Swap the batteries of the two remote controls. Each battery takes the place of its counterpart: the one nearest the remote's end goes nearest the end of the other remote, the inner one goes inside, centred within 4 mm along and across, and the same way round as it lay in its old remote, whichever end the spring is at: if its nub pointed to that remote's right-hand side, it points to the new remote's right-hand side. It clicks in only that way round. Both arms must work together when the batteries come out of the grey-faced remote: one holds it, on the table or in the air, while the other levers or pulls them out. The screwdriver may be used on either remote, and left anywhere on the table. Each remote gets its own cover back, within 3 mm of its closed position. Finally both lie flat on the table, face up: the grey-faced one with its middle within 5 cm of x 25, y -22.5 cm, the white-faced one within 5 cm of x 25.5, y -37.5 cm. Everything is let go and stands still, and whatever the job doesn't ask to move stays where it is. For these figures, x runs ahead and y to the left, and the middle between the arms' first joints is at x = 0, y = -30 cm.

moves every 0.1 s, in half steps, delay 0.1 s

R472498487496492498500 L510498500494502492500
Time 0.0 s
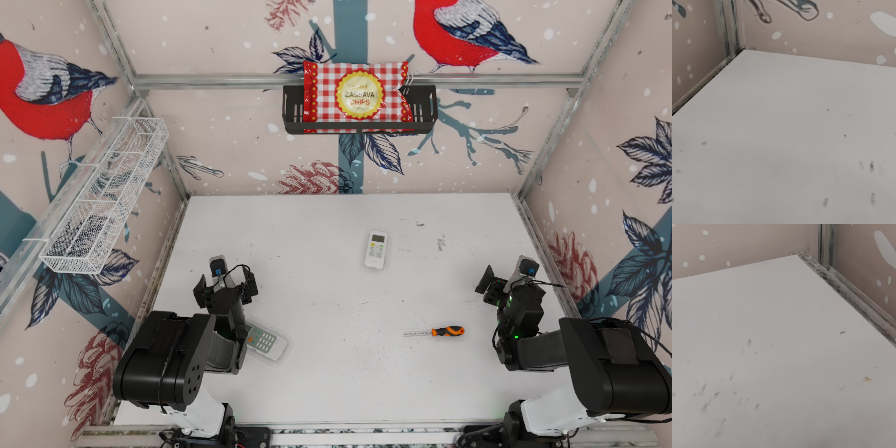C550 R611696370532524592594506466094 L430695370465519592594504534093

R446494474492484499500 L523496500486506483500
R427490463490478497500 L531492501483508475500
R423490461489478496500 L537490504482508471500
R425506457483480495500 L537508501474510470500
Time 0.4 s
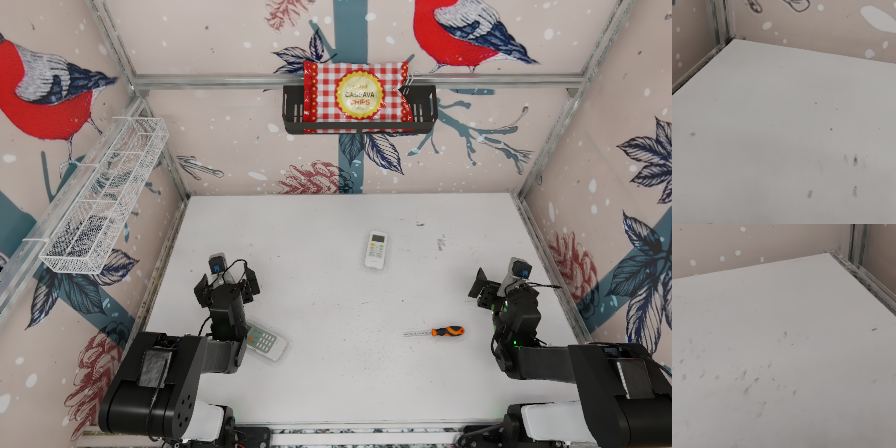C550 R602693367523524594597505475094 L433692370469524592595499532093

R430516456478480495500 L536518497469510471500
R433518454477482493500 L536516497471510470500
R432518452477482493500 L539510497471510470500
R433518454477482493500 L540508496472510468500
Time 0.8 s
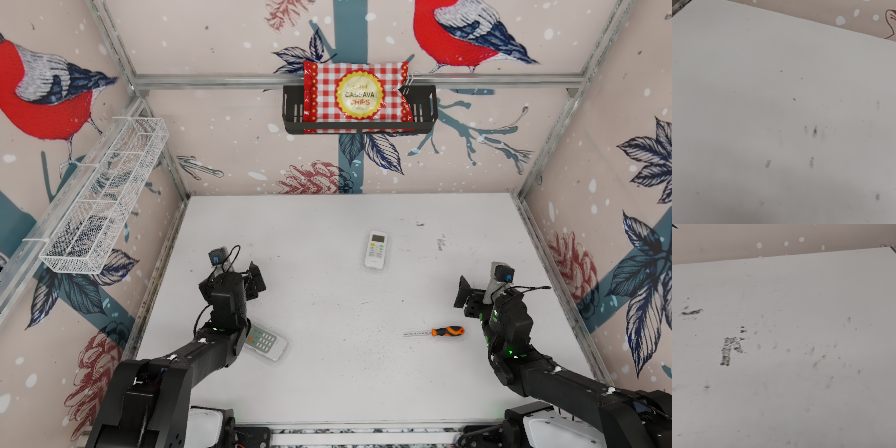C550 R588691361509529595599502490094 L438692370478538590595489528093

R434514455478484495500 L540502496474508470500
R435504460481486495500 L541500493475508469500
R435494463483486498500 L541498493475508469500
R434488465486486498500 L541494493477510467500
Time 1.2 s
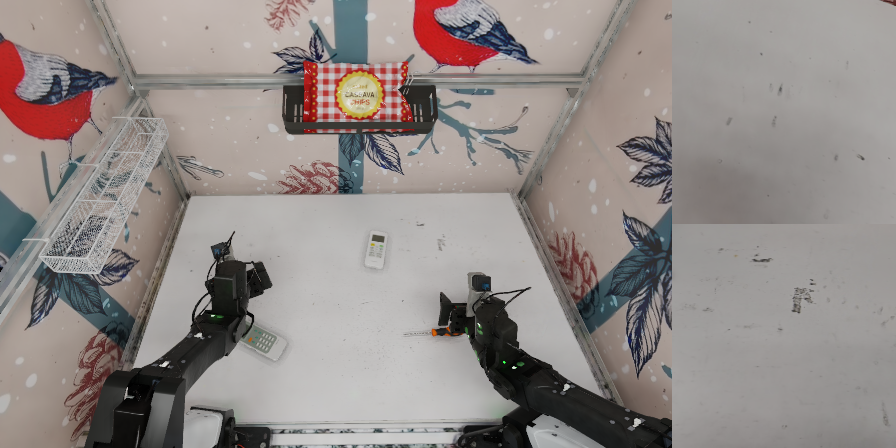C550 R573694352495540592600498506094 L444693370489554584594477527093

R436486464486486498500 L542492495477510467500
R437488466488486497500 L539488495478510469500
R436486467488486497500 L539488495478510469500
R431486468488486497500 L541492493477510467500
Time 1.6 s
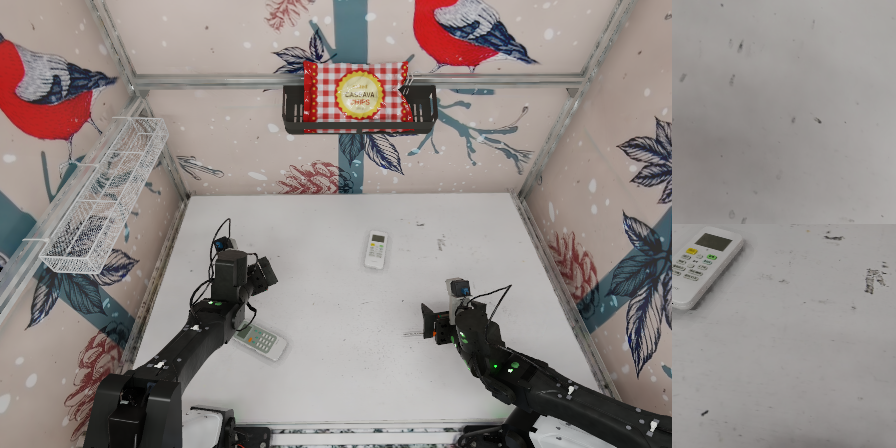C550 R562693347485545588598497518094 L449692369501562579591468525093

R431486471488486497500 L539494495475508469500
R429488472488486497500 L536496494475508469500
R429488475489486496500 L536494494475508469500
R427488476489486496500 L535492493476508470500
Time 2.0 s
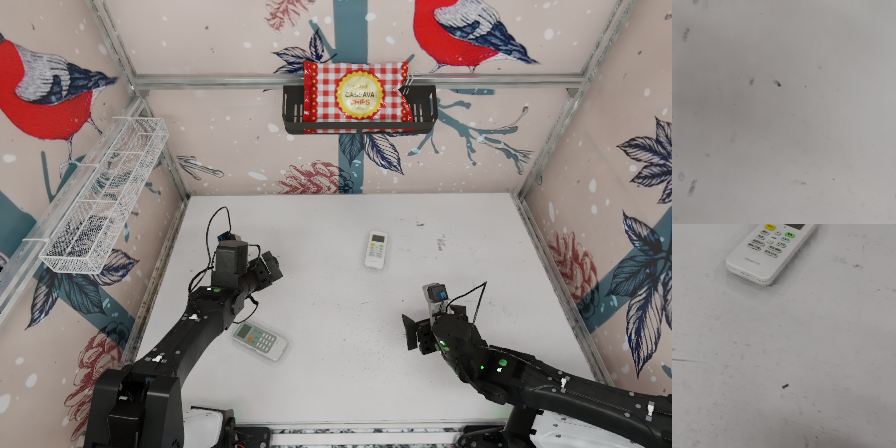C550 R550693341476552582595496531094 L455691369513569571587457525093

R424488478490484497500 L536492494475508469500
R421490481490482497500 L538490493475508469500
R419492482490482497500 L536490494475508469500
R413494480488478497500 L538488493475508469500
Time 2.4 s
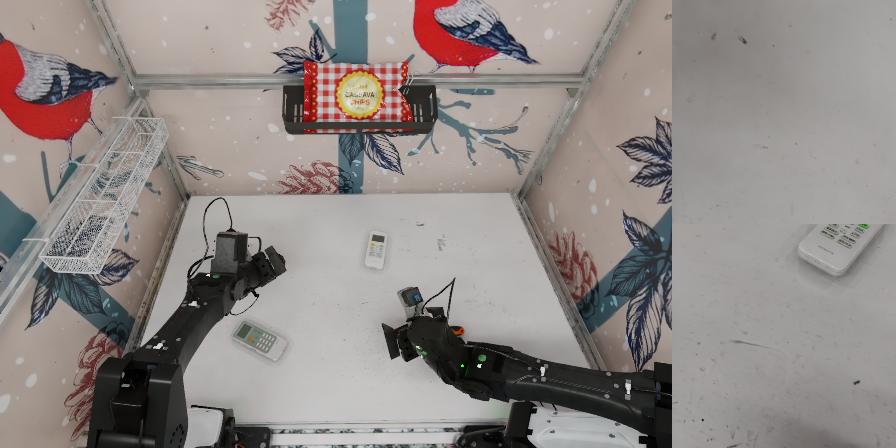C550 R536693337469559575590494542094 L461690369528574561580447528093

R407494479488476497500 L538488493477508467500
R408494481488476497500 L538488493477508467500
R407498482486474496500 L538488490477510467500
R407502482488472494500 L539486492474510467500
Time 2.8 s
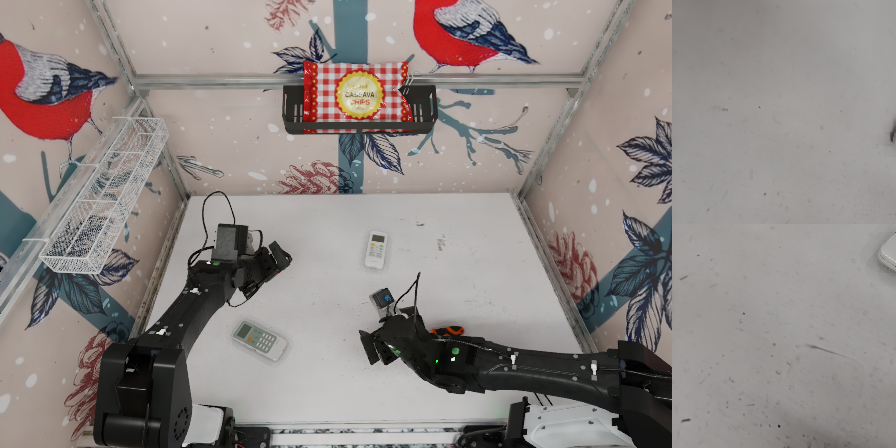C550 R522694334462564567585495553094 L466689368540576551573440531093

R407502482488470494500 L539484492475510469500
R405504480488470492495 L539484492474510467500
R404504482488468492495 L540484489475510466500
R405506483490468490500 L537484489475508466500
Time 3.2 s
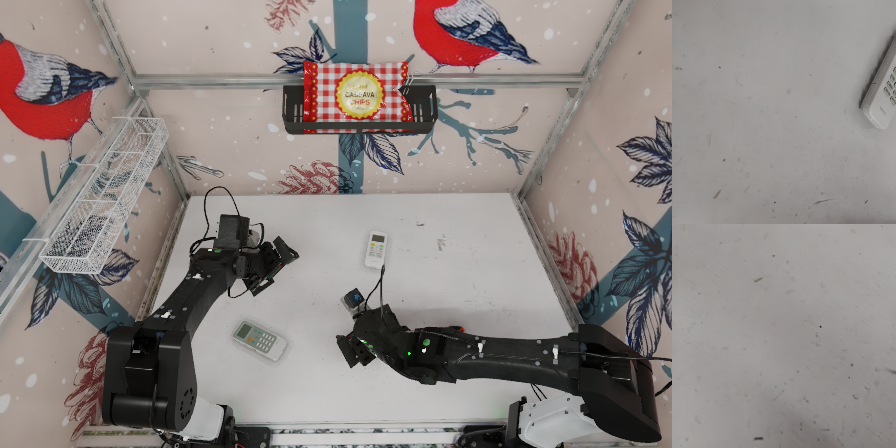C550 R508695333457569558577495563089 L472688368553574541566433535093

R407508482490468490500 L540484489474510467500
R407510479488466489500 L541482491474510467500
R407508479488466489500 L539480492475510466500
R407510479487466490500 L538482487474510464500
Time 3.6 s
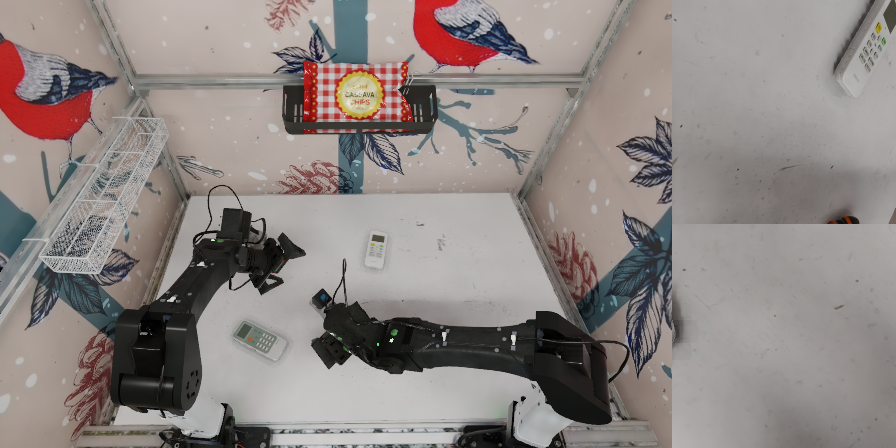C550 R493698332453574548567496574089 L477687368564570531558429540093

R409512478487466487500 L540480486471510464500
R413514477487466487500 L540478489473510466500
R413514474487466487495 L541478488473510466500
R415516473486466486495 L542478485471510464500
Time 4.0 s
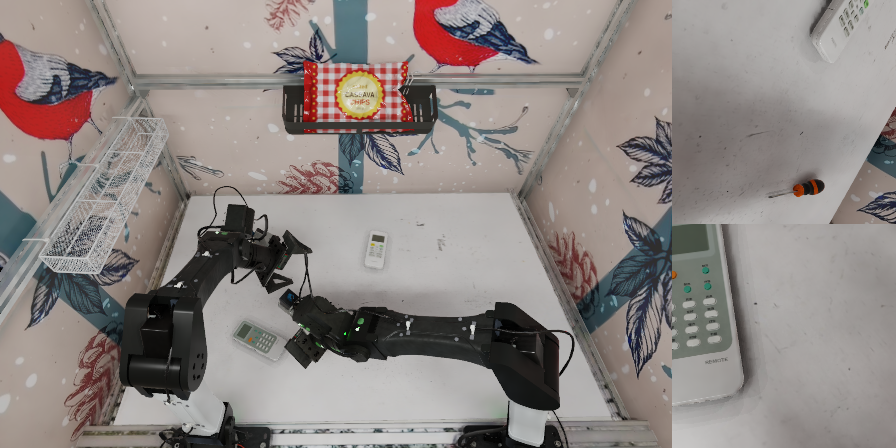C550 R478699332450578537557497582087 L482686368575563522549426545093

R420516474486468486500 L542478485471510464500
R449514474488474489500 L532480485478508472500
R480512475493482491500 L537476486474510467495
R501510479494488492500 L547472486471512460495
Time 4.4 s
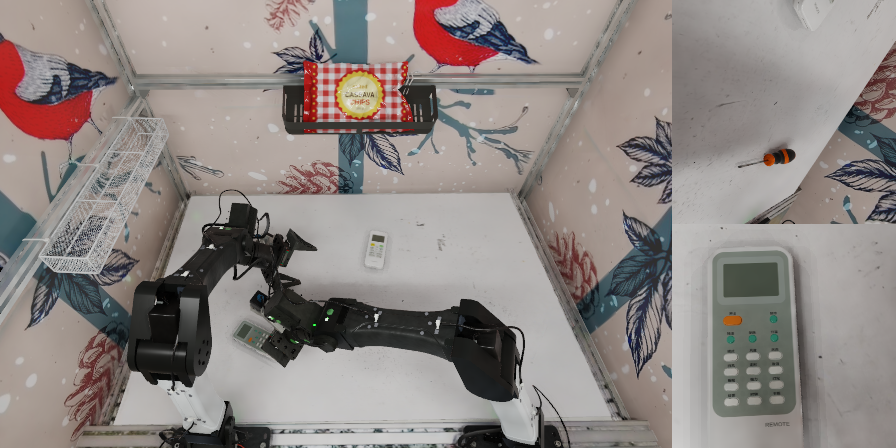C550 R468701330450582528547499588085 L485685368582555514541425551092

R499504483496492495500 L553472486468514456500
R496500485498492497500 L550474483466514458500
R496500488498494497500 L544470485472512461500
R494500489499494498500 L531470491479510471500
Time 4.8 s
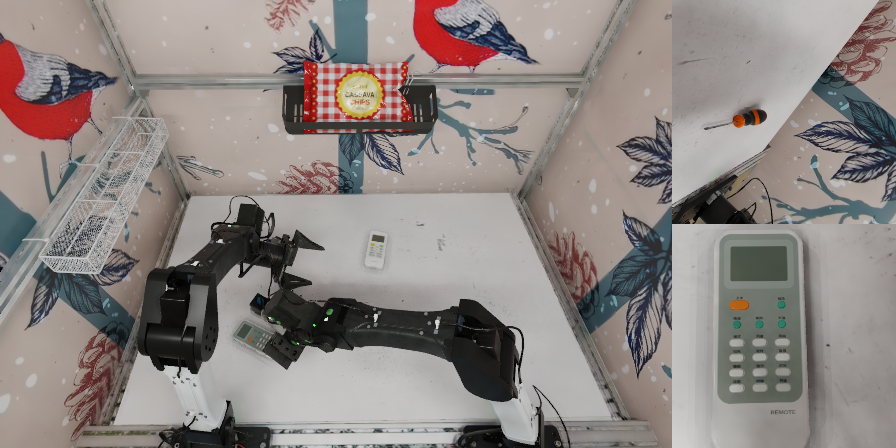C550 R469702330450582527546499589085 L491685367590544505533426558089

R493498488499494498500 L527472492482508474500
R493498488497494500500 L525472493483508475500
R493498488497494500500 L525476490480508475500
R493498488 L527476492479508473500
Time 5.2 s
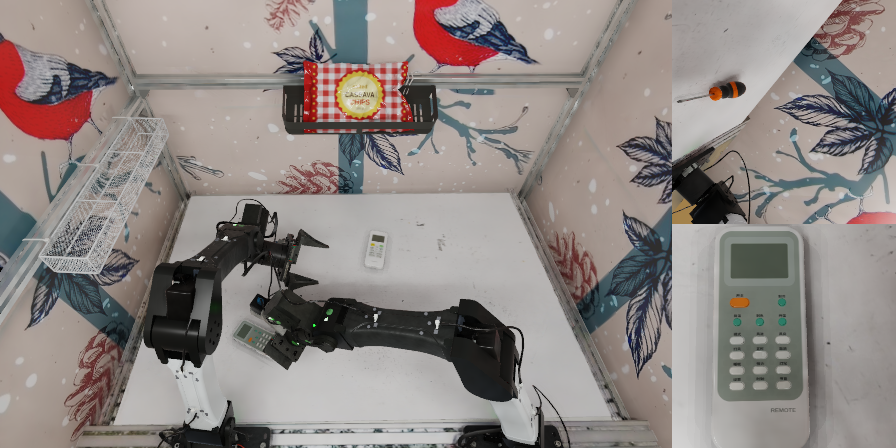C550 R469702330451583527546499589085 L495683367594534499527427563089

R493498491 L528476493480508472500
R493498491 L523478494484508477500
R494498492 L515480493488506482500
R494498492 L509484493489504486500
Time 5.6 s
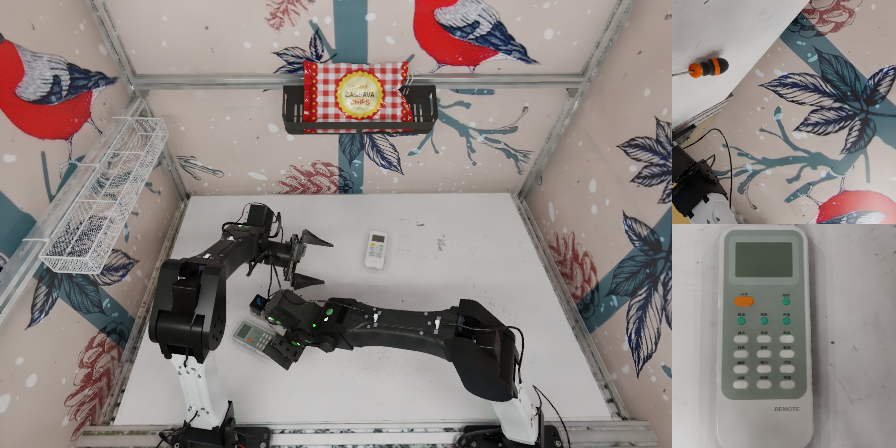C550 R469702329450583526545499589085 L498682367596528496523428566089

R494498492 L505484493491504489500
R494498492 L505486493490504490500
R494498492 L504488492491504492500
R495498494 L504488492491504492500
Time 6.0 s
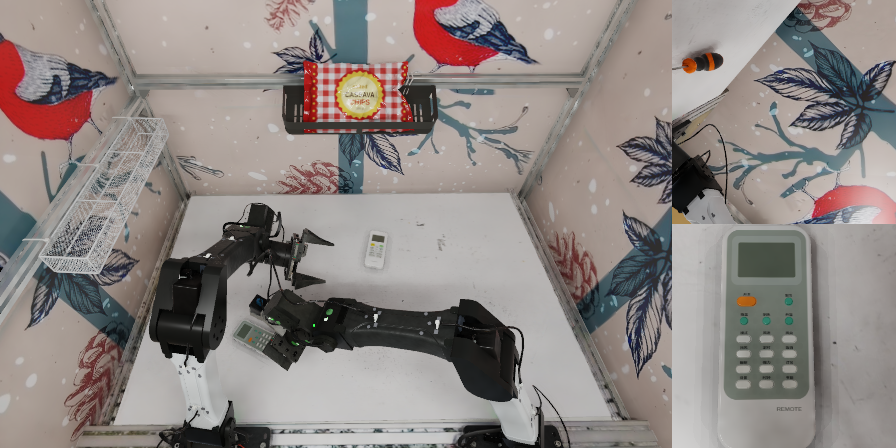C550 R469701329450583526545499589085 L498681367596526496522428566089

R498500497 L504488492491504492500
L504488492491504492500
L504488492491504492500
L504488492493504491500
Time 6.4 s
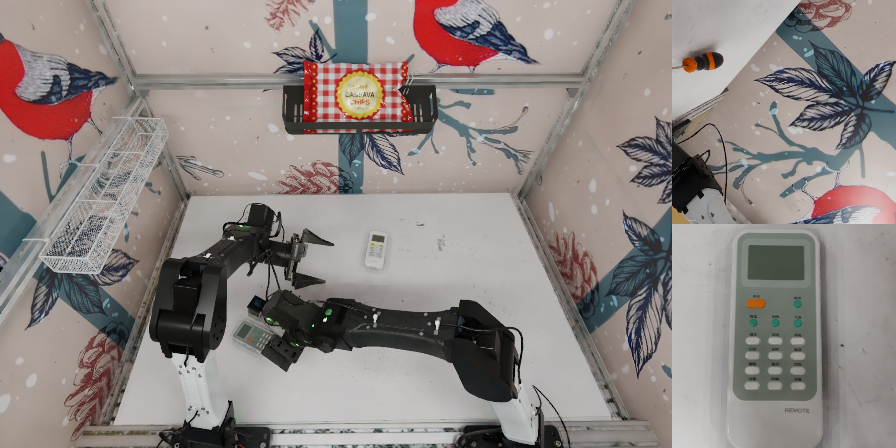C550 R468701328450583525544500590085 L498681367596526496522428566089

L504488492493504491500
L504488492493504491500
L505490493491504492500
L504490492491504492500
L505490493492504493500
L502490493495502494500
L503490495495502494500
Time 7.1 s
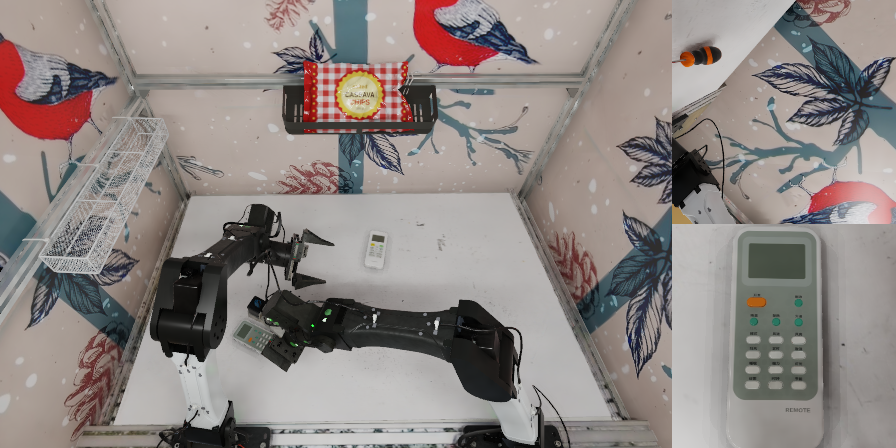C550 R468701328450583525544500590085 L498681367597525495522429567089

L503492495495502494500
L502492493493502495500
L502492493493502495500
L502494493493502495500
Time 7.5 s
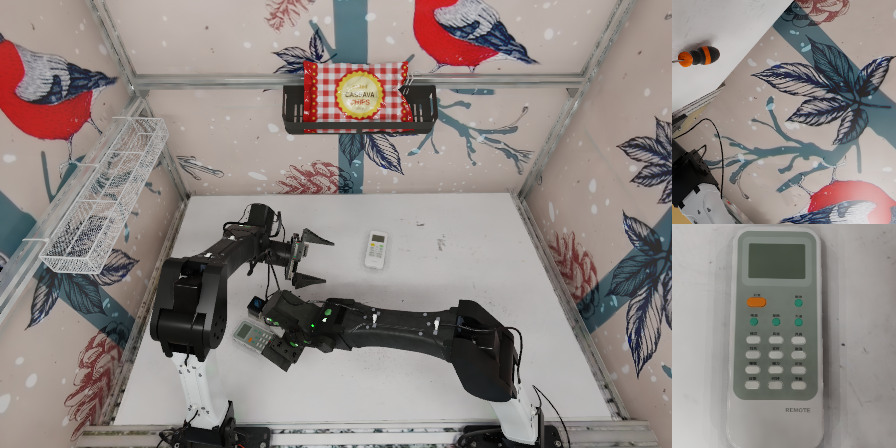C550 R468701328450583525544500590085 L498681367597525495522429567089

L502494493493502495500
L502494493493502495500
L504494492493502495500
L502494493493502495500
L502494493495502497500
L502496493495502497500
L502496493495502497500
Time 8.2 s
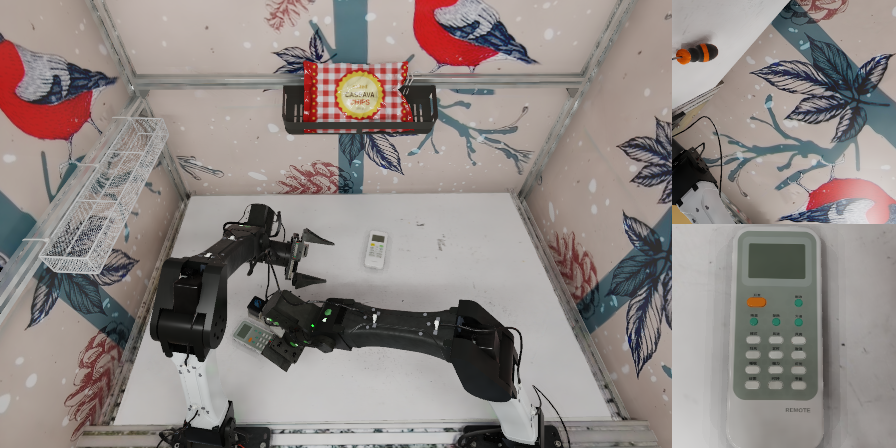C550 R468701328450583525544500590085 L498681367597524495521429567089

R482520506 L502496493495502497500
R466540512 L502496493495502497500
R455558518500502500505 L502496493495502497500
R455562518500502500505 L502496496
R467536513 L502498496
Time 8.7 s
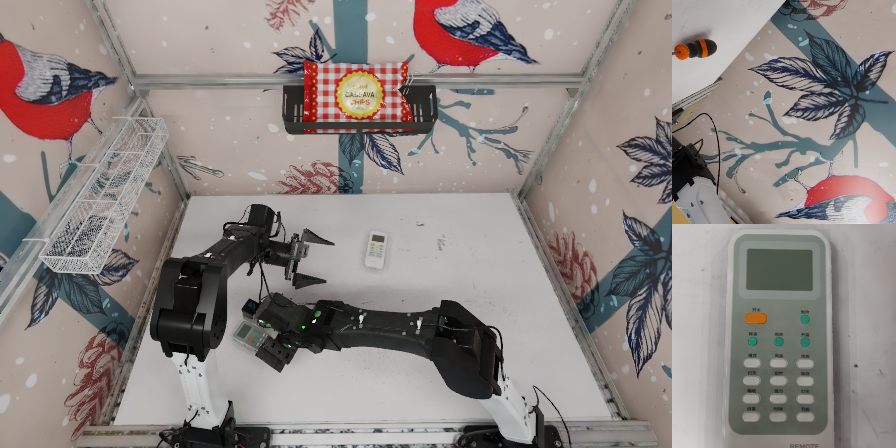C550 R463711330453585524544499590089 L498680366597523494521430568089

R466520515502502506500
R466512515503502508500
R466510515503502508500
R476518511504502505500
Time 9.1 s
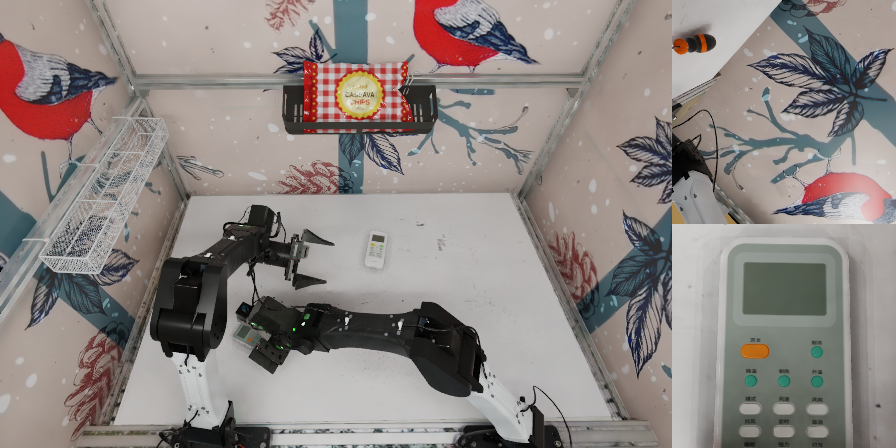C550 R458715332452584524544500590089 L498680366597522494520430569089

R482520509
R482516512
R483508511
R485506510
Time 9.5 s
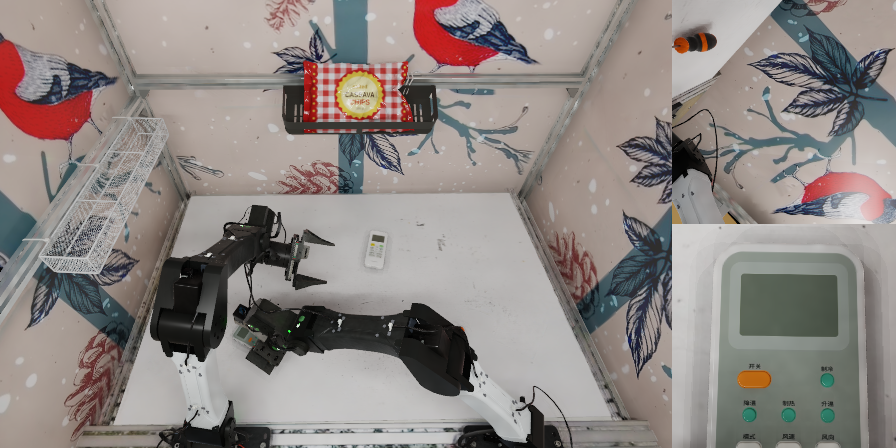C550 R457719332452584524544499590089 L498680366597522493521430569089

R485506510
R483508511
R484510512
R487508510
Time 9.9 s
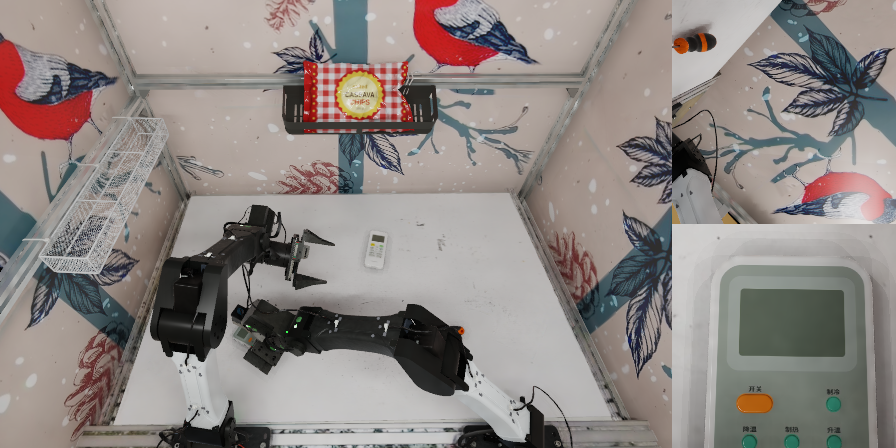C550 R455721333452584524544500590089 L498680366597522493521430569089

R492504509
R495500507
R497500505
R497500505
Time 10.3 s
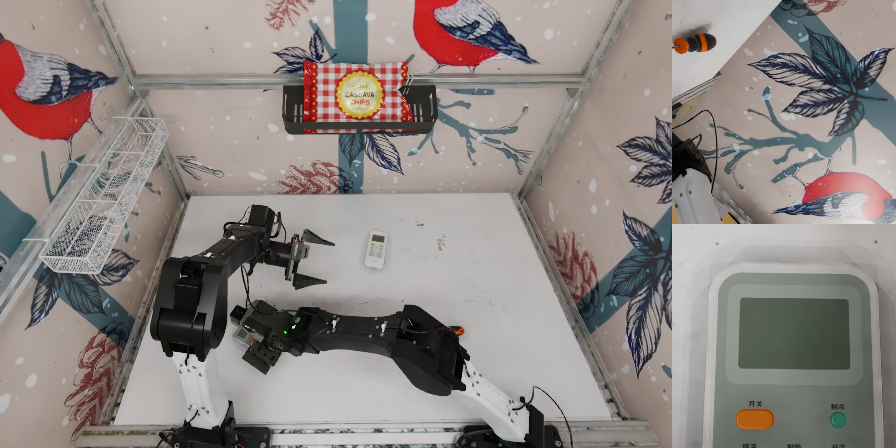C550 R454721333451584524544500590089 L498680366597522493521430568089

R497500505
R497500505
R497500505
R497500505
R497500505
R497500505
R497500505
R498502504
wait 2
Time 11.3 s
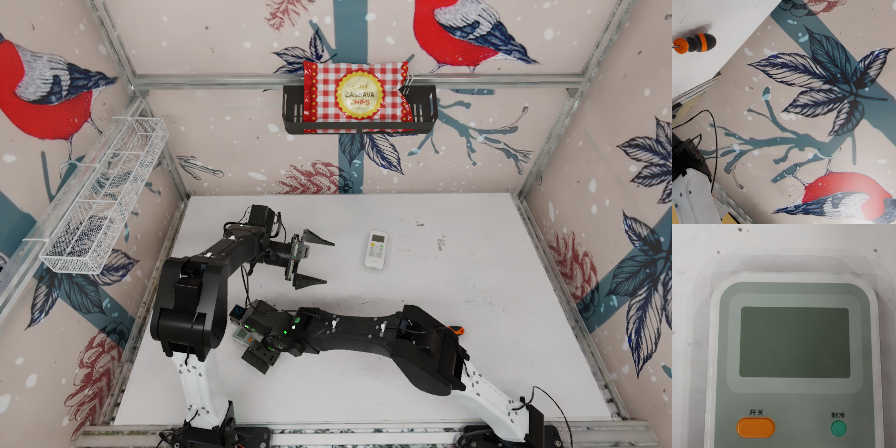C550 R454721333450583524544500590089 L498680366597522493521430568089

hold
hold
R501500502500502500460
R501500502500502500460
R501500502500502500471
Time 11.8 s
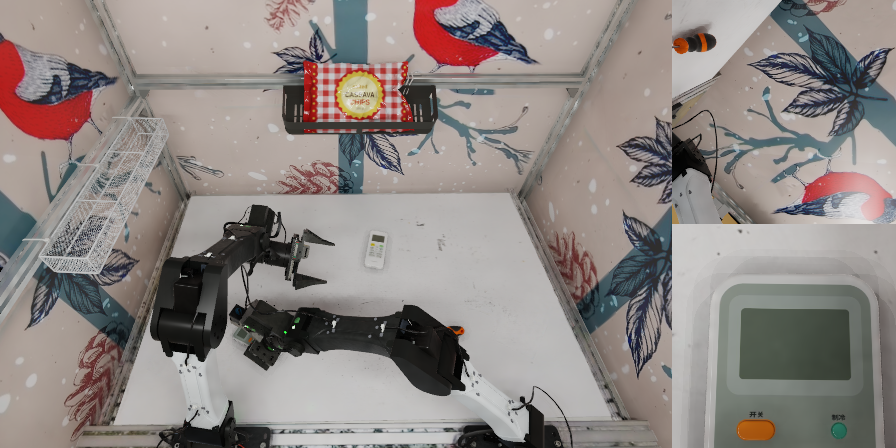C550 R454721334450583525544499590056 L498680366597522493521430568089

R502500499500500500487
R502502499500500500487
R502500499500500500487
R500470500
R500440500
R502440499
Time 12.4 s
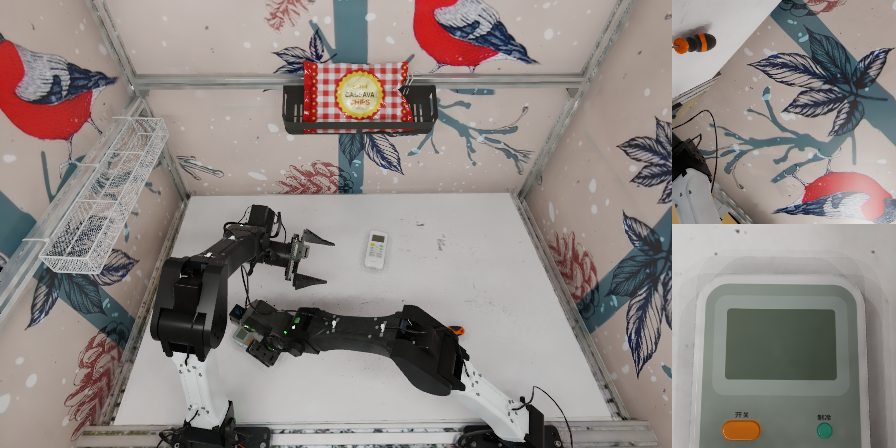C550 R454720334451584525544499590056 L498680366597522493521430568089

R517422499502498506490
R536410497505496509490
R539408495505496509490
R545396495512492518490
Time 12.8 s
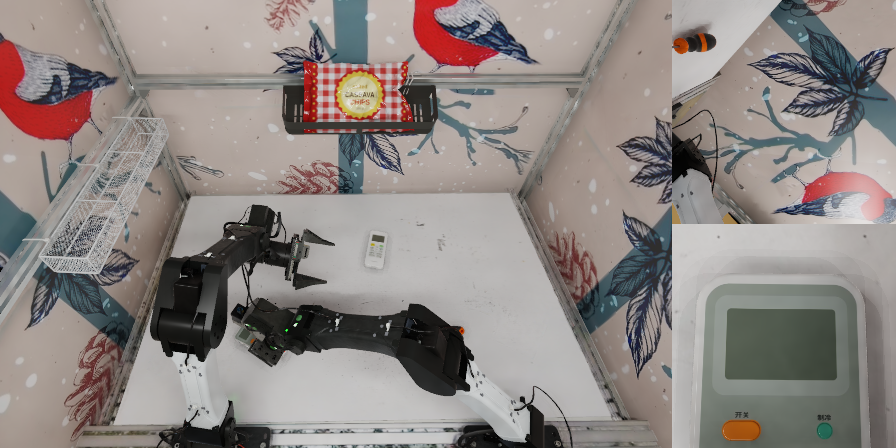C550 R458717332453585524543498590056 L498680366597522493521430568089

R554402501515490526490
R571418500517490525490
R568422505519488531490
R559418504521486537490
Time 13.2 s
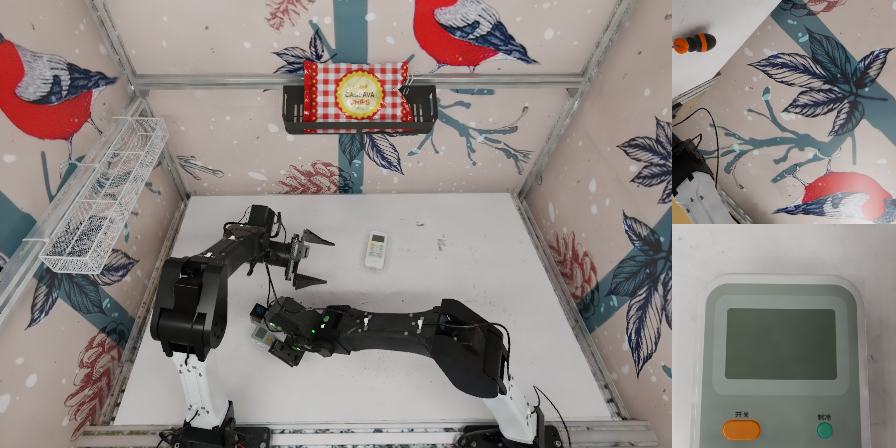C550 R469711331449582526541496591055 L498680366597522493521430568089

R560418501523484538490
R558416500522482541490
R556416499522482541490
R557420498524482540490
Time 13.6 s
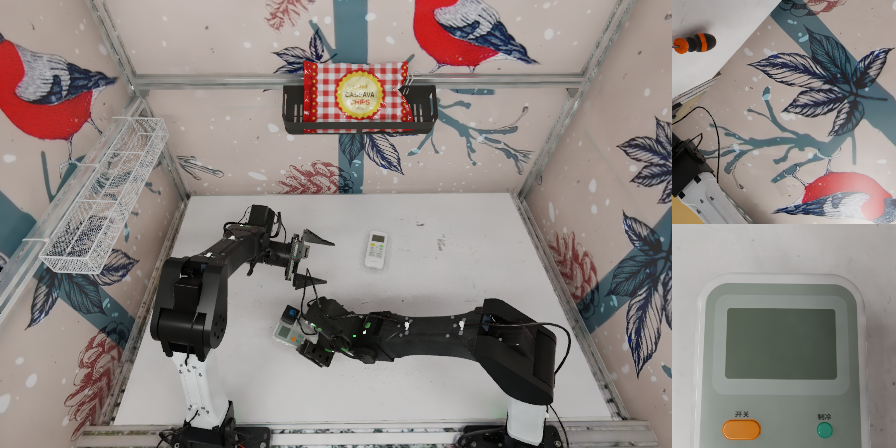C550 R486707330439573529536493593055 L498680366597522493521430568089

R559422497524482540490
R562424494525480539490
R562426494524480537490
R563426499528478539490
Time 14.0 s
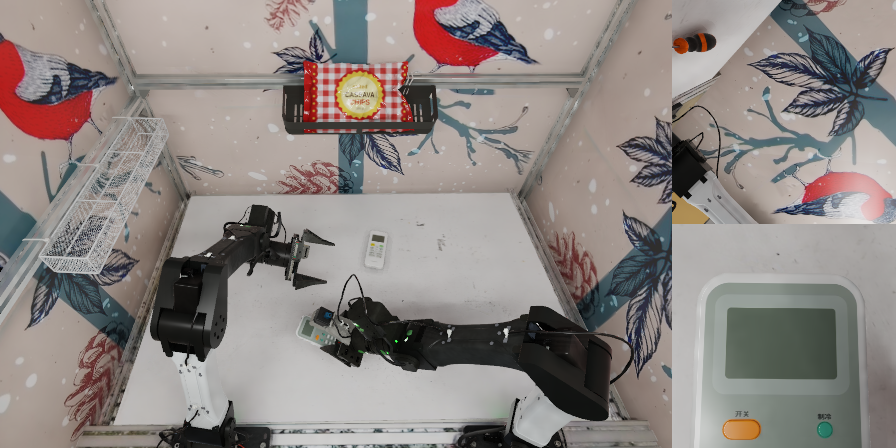C550 R498703330430565531532490594055 L498680366597522493521430568089

R562428502531476539490
R559434504533476535490
R554434516540474535490
R550434524549472536490
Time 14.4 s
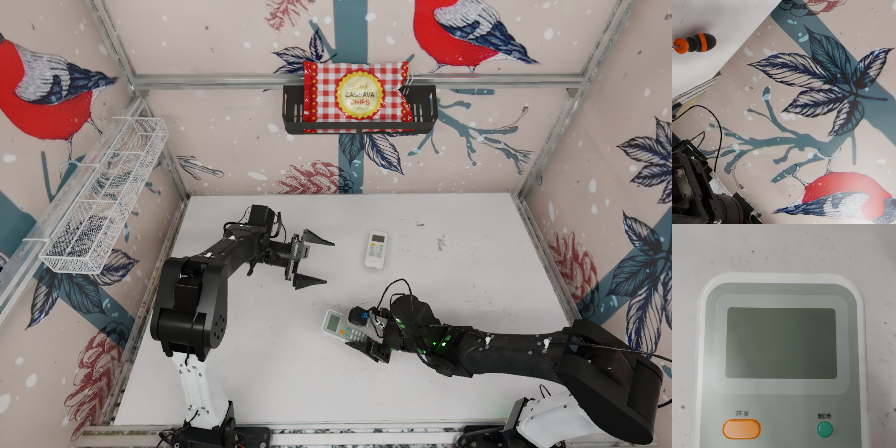C550 R511700332422553533528484594055 L498680366597522493521430568089

R531442516541476529490
R517444525547474527490
R509440537552474527490
R509448554558474525490
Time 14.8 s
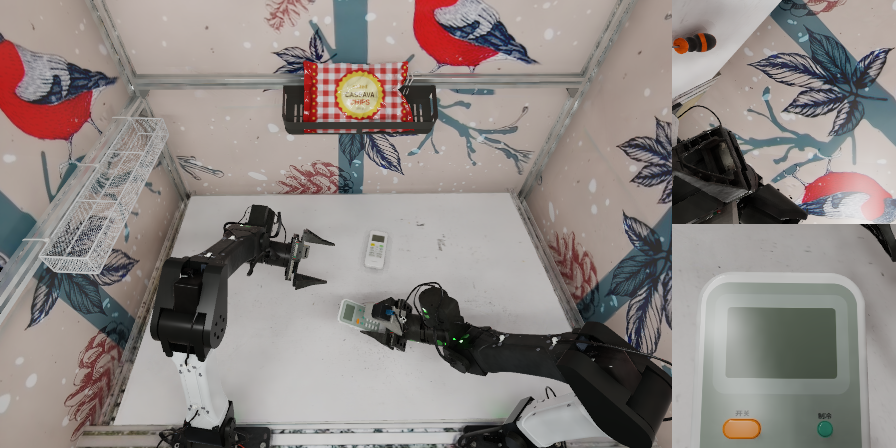C550 R518695340414537535524468592055 L498680366597522493521430568089

R515460564560476521490
R508456555562474520490
R500442551561476523490
R495432542559478522490
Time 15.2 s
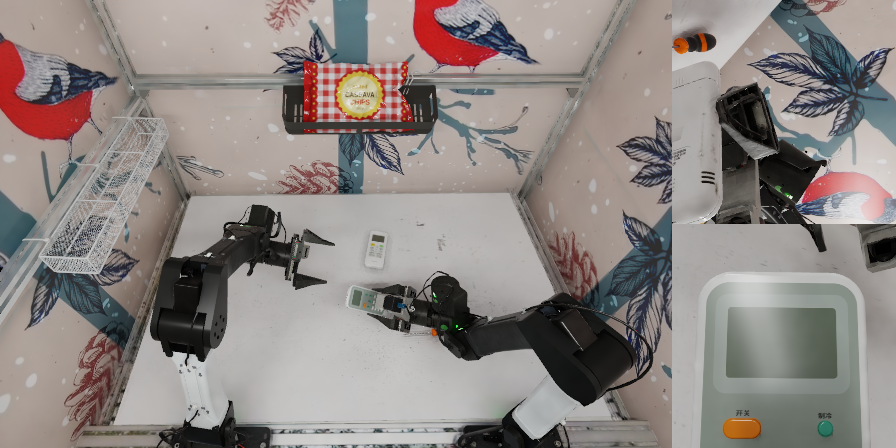C550 R522698351411528537522454586055 L498680366597522493521430568089

R492436522546480520490
R494444515540484515490 L500500490
R497454512533486512490 L499500483
R500464516529488510490 L500500477
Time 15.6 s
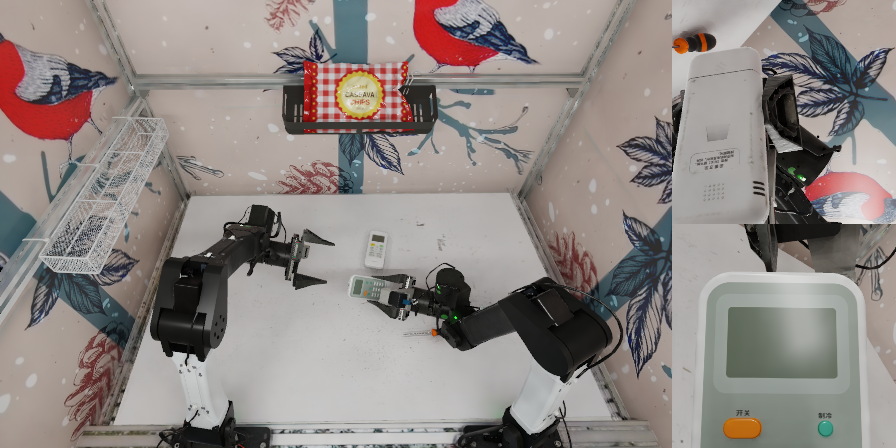C550 R522693357408515535520441578055 L498680366597522493521430568089

R502470516525490509490 L500500472
R502472512525490509490 L500492472
R502470509522490508490 L500486474
R502472509522492508490 L499486476
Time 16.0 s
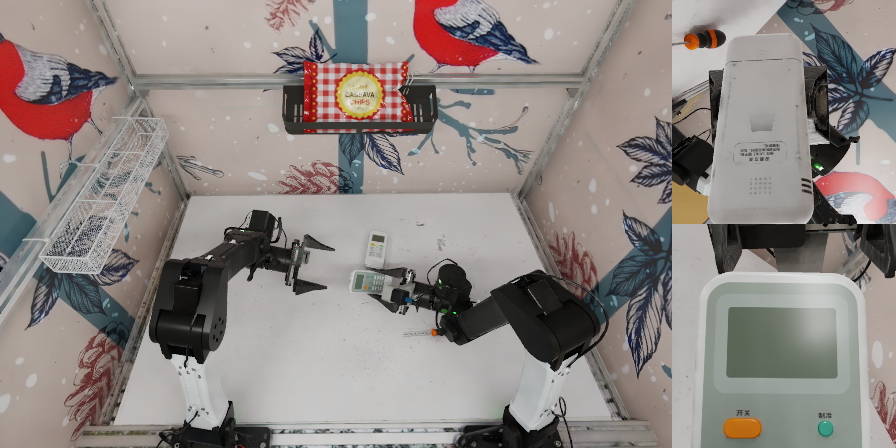C550 R523692361407510534520435573055 L499682363597522493521431570089

R502474509521492507490 L499488476
R501476504517492505490 L499490480
R500478500514494504490 L499490486
R502480496511494504490 L500490490
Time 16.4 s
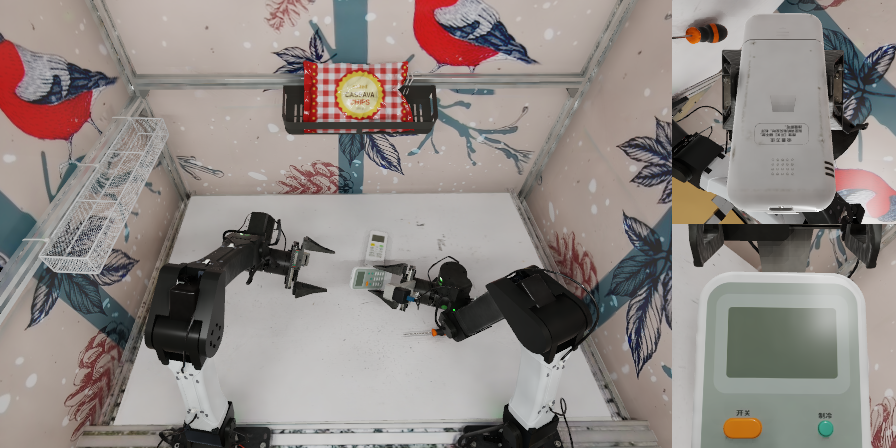C550 R523691363406506533520431569055 L499681361597522493521431569089

R501482494508496504490 L498492491
R501484494505496503490 L498492491
R500484497505496503490 L498492488
R500486497505496503490 L498492488
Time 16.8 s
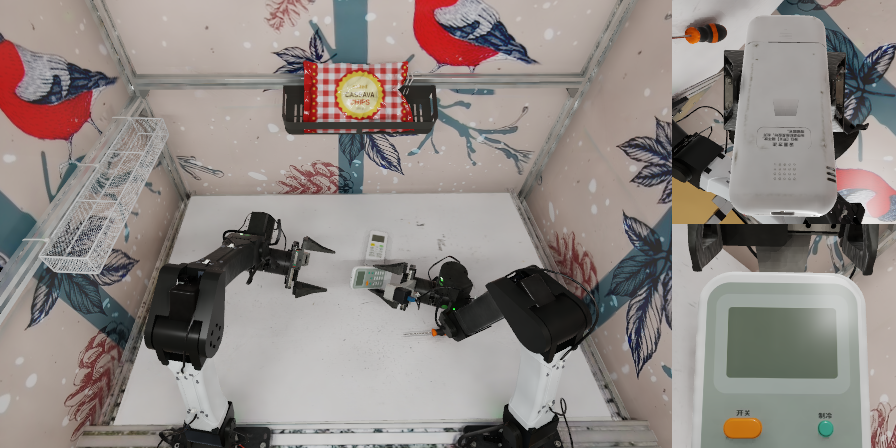C550 R523691363406505533520430568055 L499681361597522493521431569089

R500486497505496503490 L498492488
R502486496505496503490 L497492490
R502484496505496503490 L498492488
R502484496504496502490 L499492493
R500486497 L499496493
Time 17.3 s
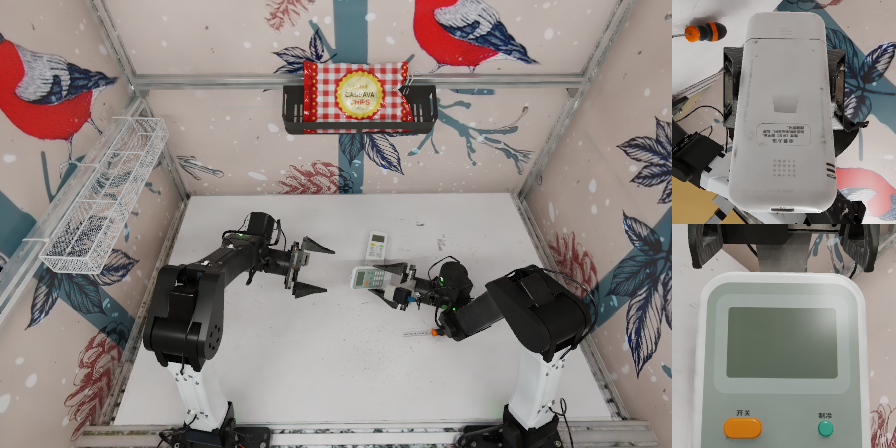C550 R523691363406505532520430568055 L499681361597522493521430569089

R500486497 L498496494
R500486497 L498496494
R502486496 L498496494
R502486496 L498496494
R500486497 L499496493
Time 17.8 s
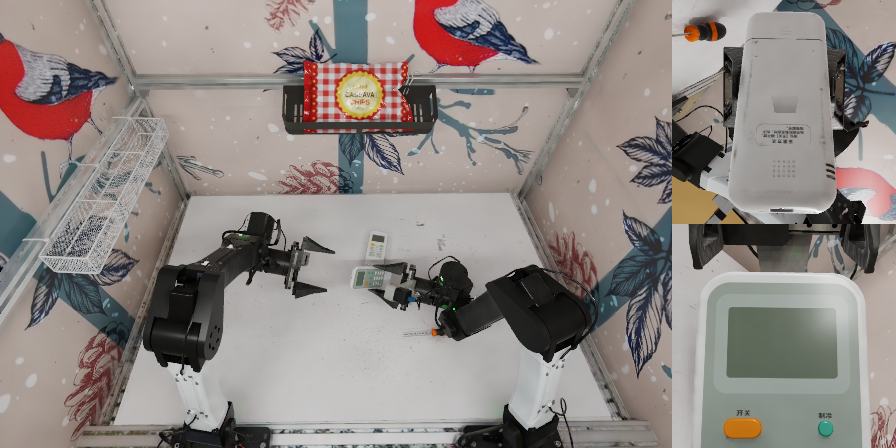C550 R523691362405505532519429568055 L499680361597522493521430569089

R500486497 L498496494
R500486497 L499498496
R500486497
R500486497
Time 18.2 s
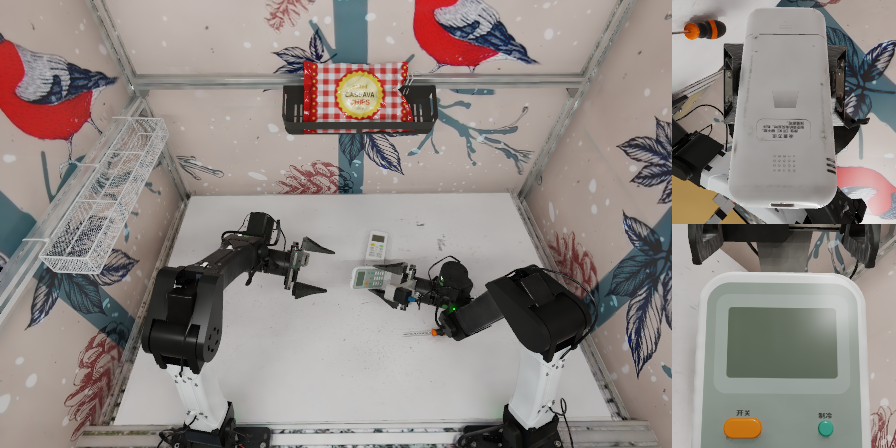C550 R523691362405505532519429568055 L499680360597522493521430568089

R502488499
R502488499
R500488500
R500488500
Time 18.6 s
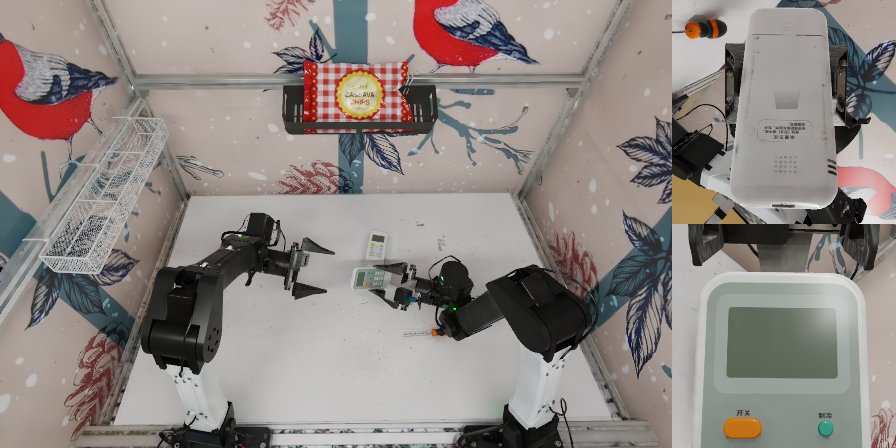C550 R523691362405505531519429568055 L498680360597522493521430569089

R500488500
R500490500
R500490500
R500490500
R500490500 L527508499502498499500
R500490500 L550514499
R500490500 L552512502503498498500
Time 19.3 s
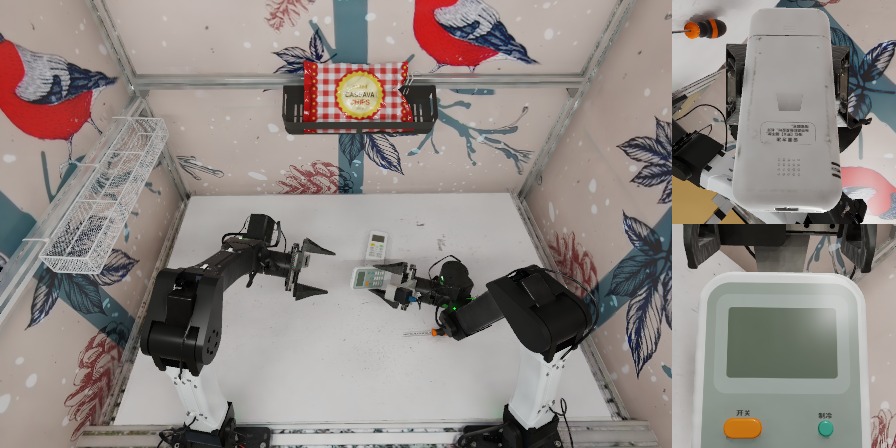C550 R523690362405505531519429568056 L500681358597522493520431569089

R500492500 L549502517508494497495
R500494500 L541500526509492498495
L535500525509490498500
L531496524509492498500
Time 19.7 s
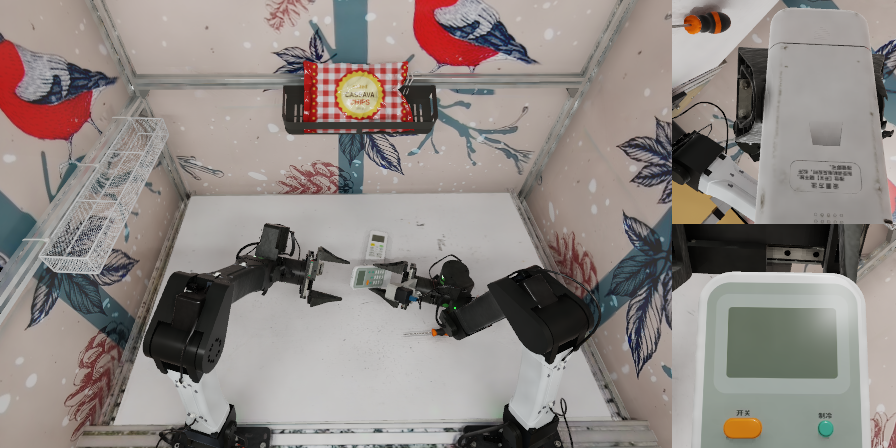C550 R523689362405504531519429568056 L508683357598520492520431570085

L526502520507494499494
L522504521506494501494
L521508519504494502500
L521512517501494502500
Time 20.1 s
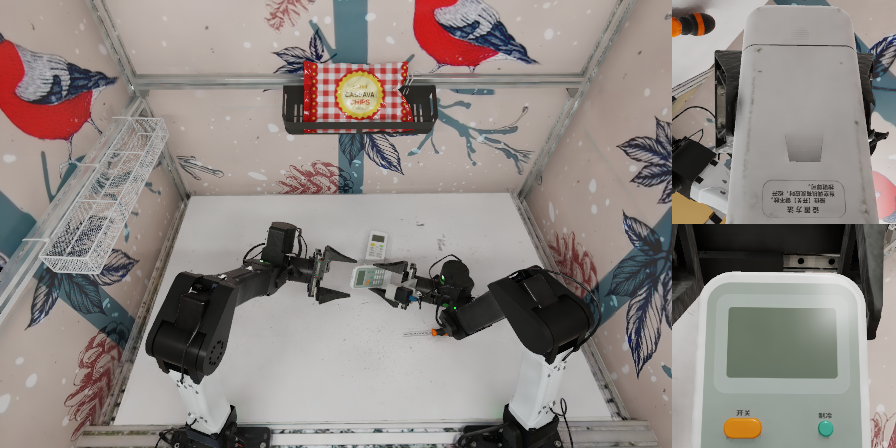C550 R523689362405504531519429567056 L512682357598519493519429568079

L521516517501494502500
L518520516500494503500
L514522517500494503500
L508522517500494503500
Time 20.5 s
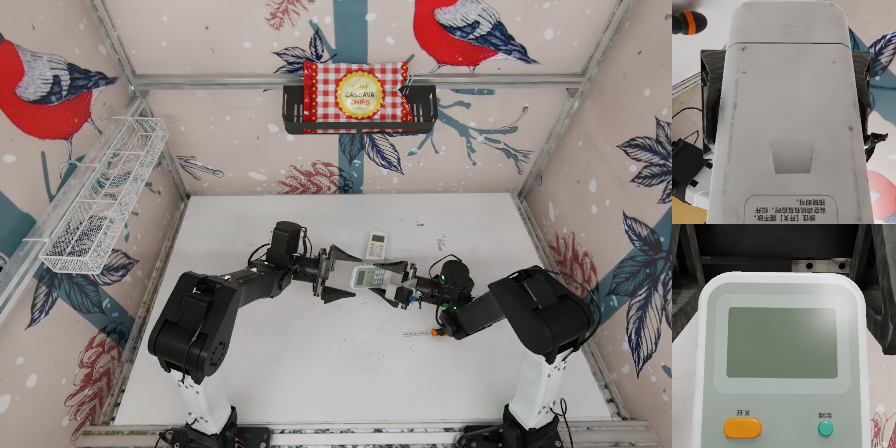C550 R523689362405504531519429567056 L515681357598519493518429568079

L504522518500494503500
L502522516500494503500
L501522514501494504500
L501522514501496504500
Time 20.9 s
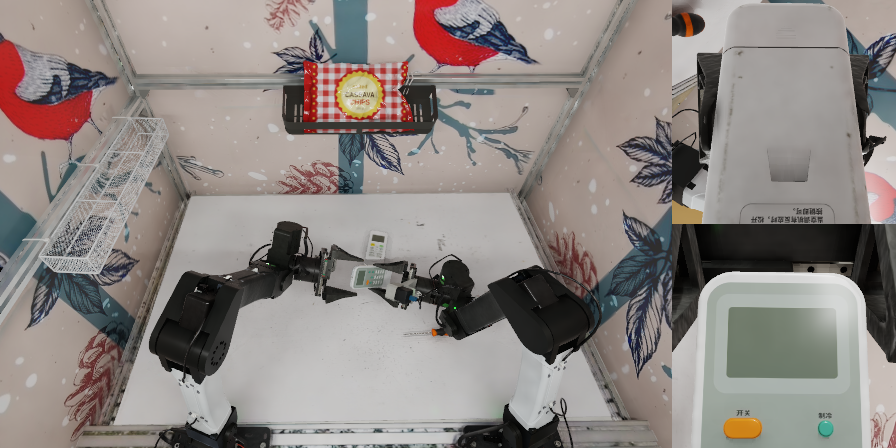C550 R523689362405504531519429567056 L516681357598518493518429568079

L501522514
L503520513
L501520514
L501520514
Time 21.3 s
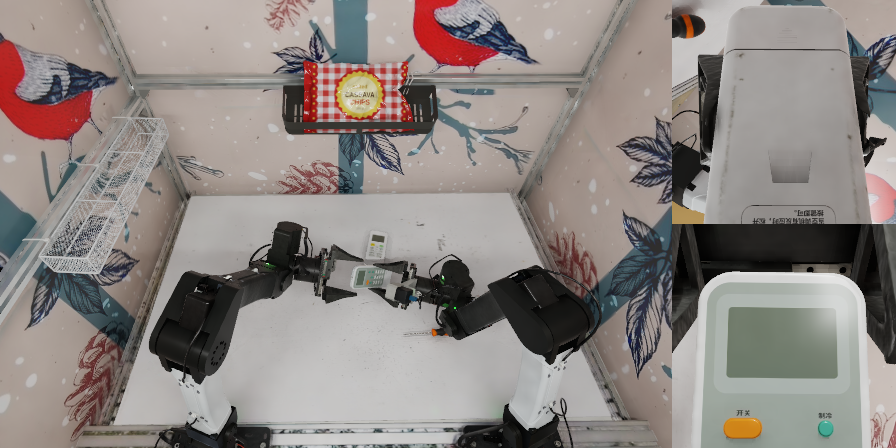C550 R523689362405504531519429567056 L516682357598519494518429568079

L503520513
L501520514
L501520514
L501520514
L501520514
L501520514
L503516513
L502506512
L502498509
